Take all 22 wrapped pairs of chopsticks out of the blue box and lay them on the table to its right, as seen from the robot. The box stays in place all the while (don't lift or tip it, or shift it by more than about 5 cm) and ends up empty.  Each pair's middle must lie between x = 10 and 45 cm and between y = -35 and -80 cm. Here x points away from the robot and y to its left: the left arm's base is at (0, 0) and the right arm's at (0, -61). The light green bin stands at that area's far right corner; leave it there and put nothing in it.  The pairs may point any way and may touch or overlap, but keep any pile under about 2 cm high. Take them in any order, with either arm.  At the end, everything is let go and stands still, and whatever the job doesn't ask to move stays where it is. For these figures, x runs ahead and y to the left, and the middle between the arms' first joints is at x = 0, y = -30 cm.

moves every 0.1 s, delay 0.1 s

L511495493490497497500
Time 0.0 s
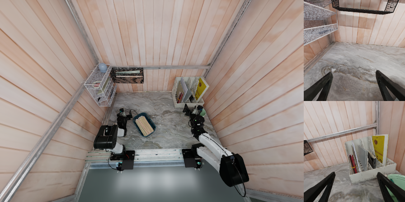C551 R590660366509494599597521493092 L436694372495518598599492507091

L522491486481495494500
L530484481474492492500
L527491478467488491500
L522516471457486491500
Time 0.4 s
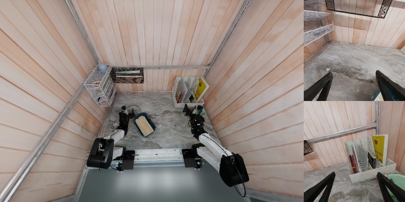C551 R590660366509494599597521493092 L447681371497527596599485507091

L520532463452485493500
L519531458453484494500
L519524457456484494500
L519521457457484494500
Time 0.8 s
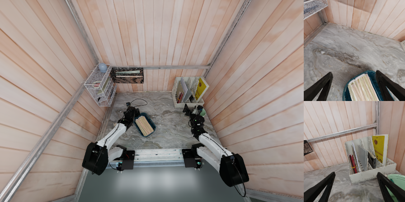C551 R590660366509494599597521493092 L458684365496560580596481519091

L519518456459484494500
L521517456460485494500
L524516455460486493500
L526516455461486493500
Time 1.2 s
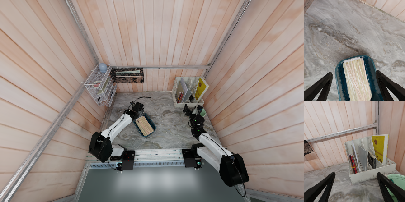C551 R590660366509494599597521493092 L468687358494585553592484536091

L528515455461487493500
L529515455461488492500
L529514455461488492500
L518509463471490495500
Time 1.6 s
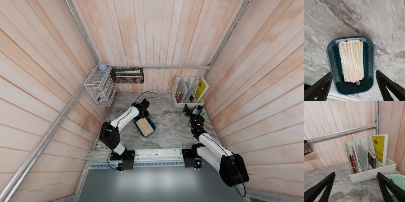C551 R590660366509494599597521493092 L479691350499598521586490550091

L508504471481493498500
L499498478489496500500
L498496485493497501500
L497496489495498501500
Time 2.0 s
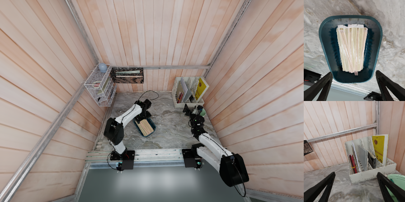C551 R590660366509494599597521493092 L483694345502600505583495556091

L497496491495499501500
L498497493496500501500
L498498495
L498500497
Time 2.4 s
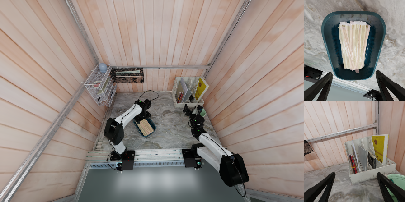C551 R590660366509494599597521493092 L483692343502600501582497557091

L499501498
hold
hold
hold
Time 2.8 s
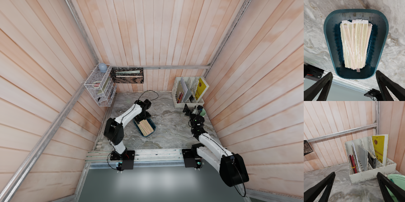C551 R590660366509494599597521493092 L482693342501600500582499557091

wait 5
L500523501502502499500
L500545500503505497500
L499566499503506497500
L502569502505506496500
L506551510507505495500
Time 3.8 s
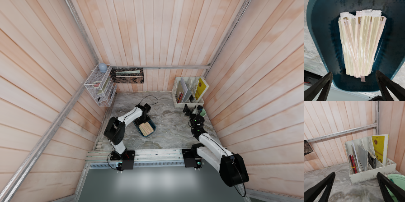C551 R590660366509494599597521493092 L480707339501600497584501555091

L507538513507503495500
L507526512506502496500
L504522508505502497500
L501518504502502498500
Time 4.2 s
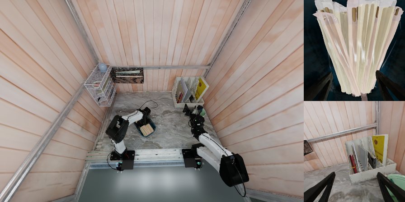C551 R590660366509494599597521493092 L482718341504600502585496553091

L499515501
L498514499
L497514498
L497514497499501501488
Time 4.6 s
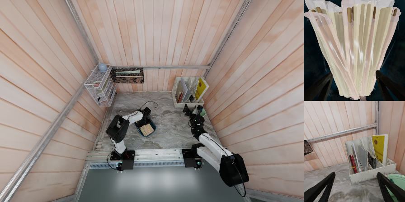C551 R590660366509494599597521493092 L483719342505600504585493552091

L496514497499501501488
L496513497499501502482
L495514496498501502488
L496514496498501503484
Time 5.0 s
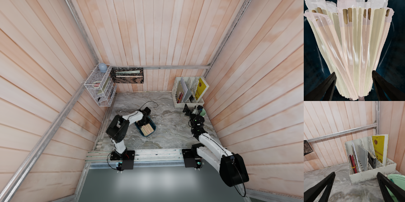C551 R590660366509494599597521493092 L484719343507600505585491552072

L496514496498501503490
L495512496498501503494
L494509495497500503500
L494501495496500506500
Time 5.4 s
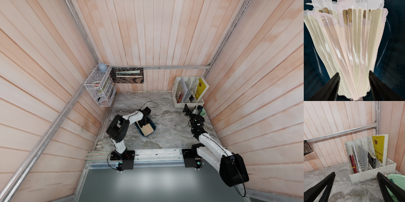C551 R590660366509494599597521493092 L485719344508600506585490552060

L494491495494500508500
L495491495495500508500
L495492496497500506500
L493498495498500505525
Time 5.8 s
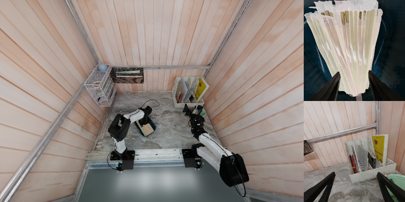C551 R590660366509494599597521493092 L485717344505600502586495551060

L492502495498499504525
L493503497499499504514
L494504498500499503500
L494509499500499503500
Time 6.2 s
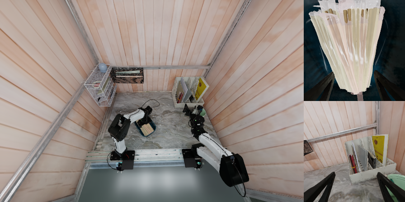C551 R590660366509494599597521493092 L485717343503600501586497551084

L494515499
L494519499
L494522498
L494516498
L494512498
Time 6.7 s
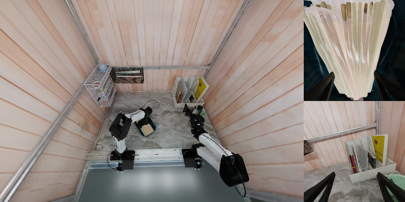C551 R590660366509494599597521493092 L485720343503600500586498551084

L494512498
L494512498
L494512498
L494512498
L494512498
L494512498
L494512497500499503467
L494512498500499503467
L494512497500500502482
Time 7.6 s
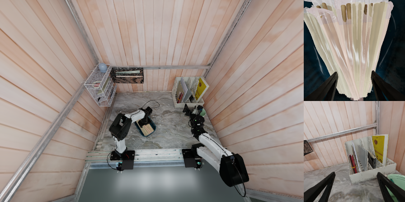C551 R590660366509494599597521493092 L485720343502600501586498551062

L494512496
L494512496499500502495
L494512496499500502495
L497506498499500502505
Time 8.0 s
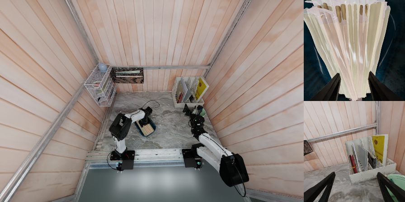C551 R590660366509494599597521493092 L485720343502600501586498551057

L500499499
L500491499
L500484500
L498468499
L496456497
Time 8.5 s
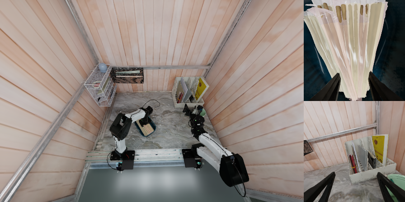C551 R590660366509494599597521493092 L486717344502600500586498551057

L502446497
L508440497
L528454498502498499500
L543473499502496498500
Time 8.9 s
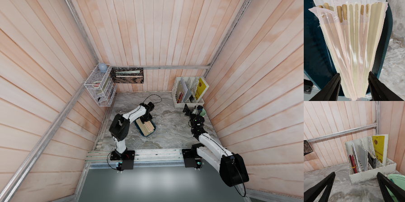C551 R590660366509494599597521493092 L490703347503600502586496550056

L553493500501494497500
L558507503500492497500
L558514507501491496500
L560515510503491494500
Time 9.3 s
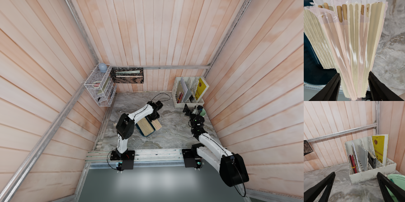C551 R590660366509494599597521493092 L509700348507600505585492551056

L562518512504491493500
L563521514505492492500
L560528514504493494500
L556533514503495496500
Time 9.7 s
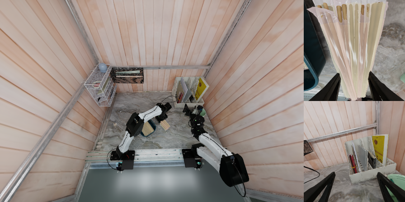C551 R590660366509494599597521493092 L529707350511599508582486555057

L536533511502496498500
L517531508502496499500
L502522505501497499500
L499517505502497499500
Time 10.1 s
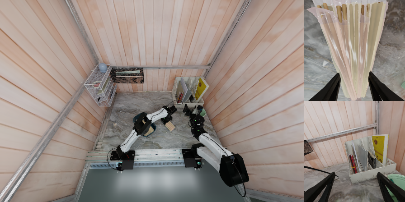C551 R590660366509494599597521493092 L540718351513599508581485557057

L499516505
L498516505
L498512505
L497511504
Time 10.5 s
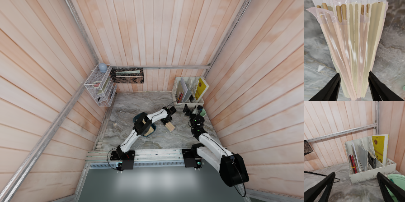C551 R590660366509494599597521493092 L541721352514599509580483557057

L496509503
L496508503
L496508503
L496509503
L496509503
L496508502
L497508501
L497508501
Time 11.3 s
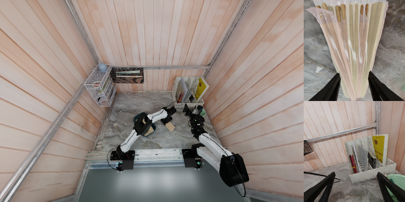C551 R590660366509494599597521493092 L541721352514599510580483558057

L497507501501500501514
L497505501501500501512
L495500501500500502508
L493496499499500503500
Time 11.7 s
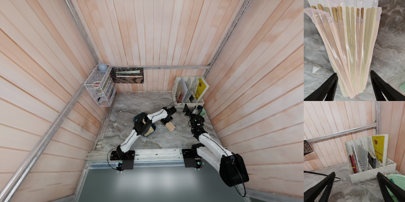C551 R590660366509494599597521493092 L542721353516598511579481558068

L493480498499500503500
L493464499
L482446499
L468437496
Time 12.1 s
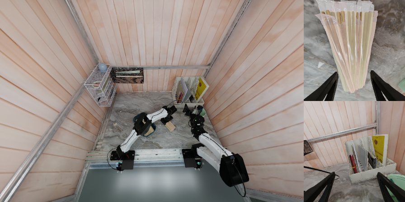C551 R590660366509494599597521493092 L542716353515598510580482558068

L446438492498501505493
L434435491498502505493
L425448489497503506500
L421464486496504507500
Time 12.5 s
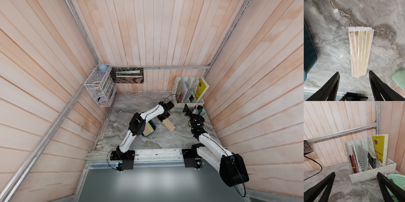C551 R590660366509494599597521493092 L526699352512599509579485560062

L419480484495505507500
L421488485495505507500
L425497486497506505500
L428503487499506503500
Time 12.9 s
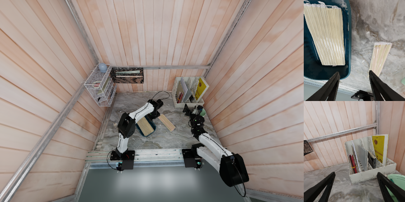C551 R590660366509494599597521493092 L504697348504600503579495561062

L453501491501506501500
L479494499503506498500
L498490505505506497500
L501491502504505498500
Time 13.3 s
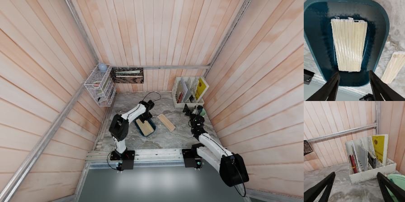C551 R590660366509494599597521493092 L488700346501600499580499560062

L500491500503503499500
L499491499502503499500
L498491498502502499500
L498492498
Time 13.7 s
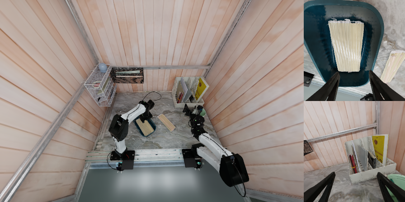C551 R590660366509494599597521493092 L489699347503600502582497557062

L498496498
L498501498
L498503498
L498503498
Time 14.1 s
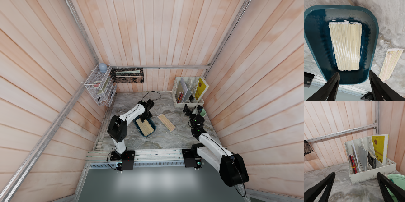C551 R590660366509494599597521493092 L489697347504600503582495557062

L499502499
L499502499
L500502500
L500502500
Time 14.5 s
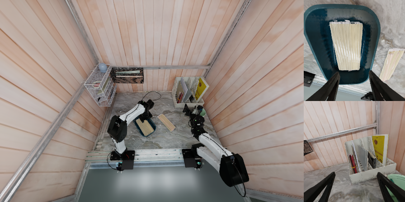C551 R590660366509494599597521493092 L488697346503600503582496557062

hold
hold
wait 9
L501519501497501504500
L502537502495501508500
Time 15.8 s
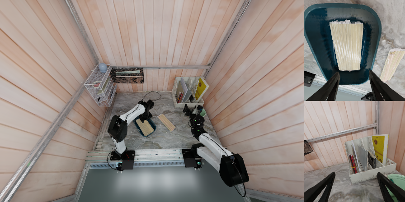C551 R590660366509494599597521493092 L488698346503600502582497557062

L503554503495501507500
L503559504498500504500
L502545506502499499500
L505531510506499496500
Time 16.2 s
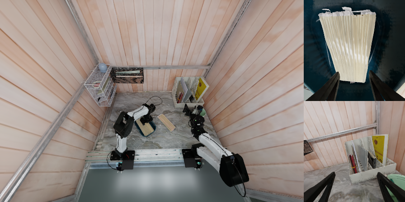C551 R590660366509494599597521493092 L488714344494600493583509555062

L507522512507499494500
L506521511507499494500
L504524508505499495500
L504531508504499496500
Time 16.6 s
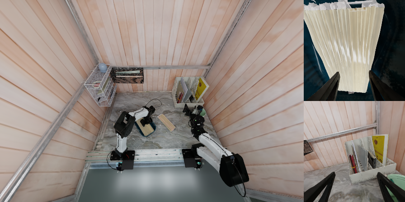C551 R590660366509494599597521493092 L488719344496600496583506555062

L505530508503499497500
L505529507502500498500
L505529507
L504529508
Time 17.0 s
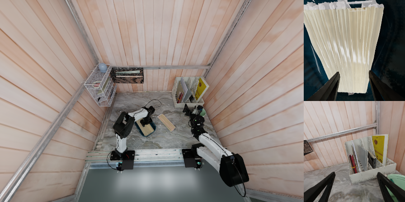C551 R590660366509494599597521493092 L488720344497600498583504555061

L504529508
L504529508
L504529508
L504529508
L504520508
L504511507
L505505508
L505499508
L505499508
L505500509
L504500508
L504500507
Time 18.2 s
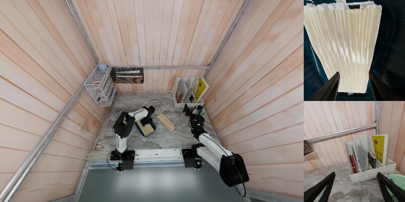C551 R590660366509494599597521493092 L488719345497600498583503555061

L504500507
L504500507
L503500507
L503500505
L502498502
L502497502
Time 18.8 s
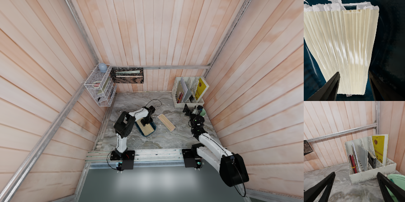C551 R590660366509494599597521493092 L489720346498600499583502555061

L501497501
L501497501
L501498500
L501498500
L501498500
L501498500
L501498500
L501498500
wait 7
L499507500
L499515500
L499522499
L497529497
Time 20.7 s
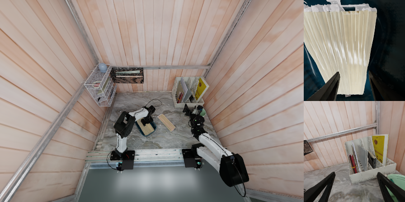C551 R590660366509494599597521493092 L490720347499600501583500555061

L496528495
L496528495
L496528495
L496528495497500502500
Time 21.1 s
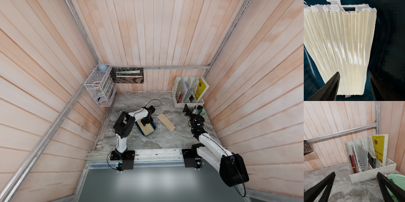C551 R590660366509494599597521493092 L490720347500600502583499555061

L496528495497500502500
L496528495497500502500
L496528495497500502500
L496528495497500502500
L495533495497500502495
L494538494497500502495
L495540495497500501493
L497542496497500501495
L497542496497500502494
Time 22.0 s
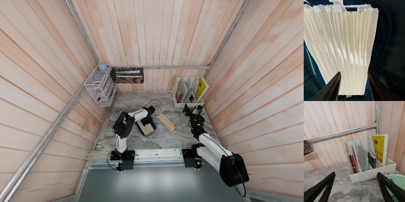C551 R590660366509494599597521493092 L490720347500600502583499555056

L497541497497500502494
L497542497497500502492
L498541497497500502494
L498542496496500502493
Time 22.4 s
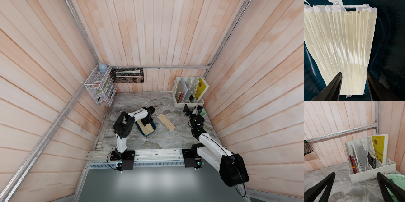C551 R590660366509494599597521493092 L490720347501600502583498555050

L497542496496500502495
L497542495496500502500
L496542495496500503500
L496542495496500503507
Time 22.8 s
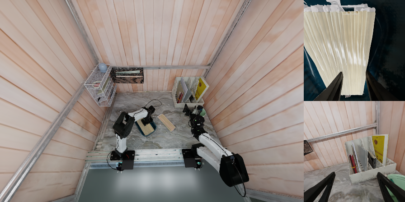C551 R590660366509494599597521493092 L490720347501600503583497555048

L496542495496500503500
L496542495496500503500
L496542495496500503500
L496542495496500503500
L496542495496500503500
L496542495496500503500
L496542495496500503500
L496542495496500503500
L496542495496500503500
L496541495496500503509
L496540495496500503500
L496523495496500503500
L497505495496500503500
L499501497496500502500
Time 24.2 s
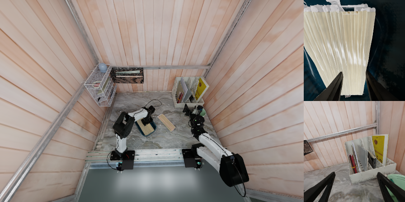C551 R590660366509494599597521493092 L490720347501600503583497555048

L502497500497500502500
L504499501497500502500
L505504501497500502500
L502509499497499501500
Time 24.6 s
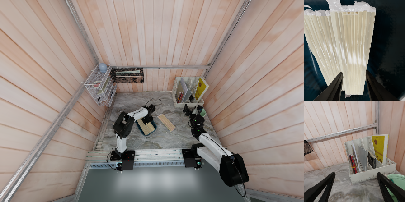C551 R590660366509494599597521493092 L492716349503600504583495555048

L499513496497499501500
L498519495497499501500
L497525495497499501500
L496531493497499502500
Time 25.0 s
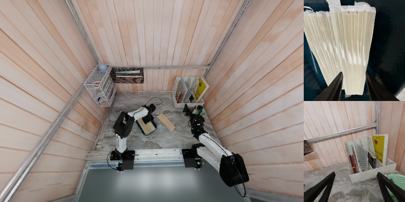C551 R590660366509494599597521493092 L493716350504600505583494555048

L495534493497499502500
L494536493496499502500
L494535493496499502500
L494532492496500503500
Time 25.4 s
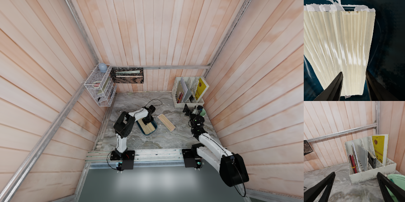C551 R590660366509494599597521493092 L493720350505600505583493555048

L495532492496500503500
L495531492496500503500
L494530492496500503500
L494530492496500503500
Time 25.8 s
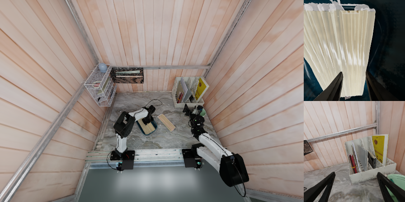C551 R590660366509494599597521493092 L493721350505600505583493555048

L494530492495500503500
L494530492495500503500
L495530492495500503500
L495530491495500503504
L495530491495500503500
L495530492495500503500
L494530492496500503500
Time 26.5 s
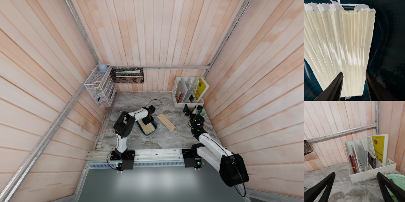C551 R590660366509494599597521493092 L493721350505600506583493555048

L494530492496500503500
L497513496495500503500
L499497500495500503500
L499489499495500503500
L497483498496500503500
L493475493496500503500
L490465490496500504500
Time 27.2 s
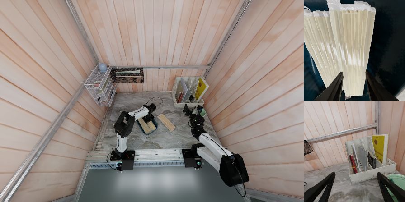C551 R590660366509494599597521493092 L494715352505600505583493555047

L497453488497500503500
L504447485497500502500
L524465471497499503500
L541485457495498504500
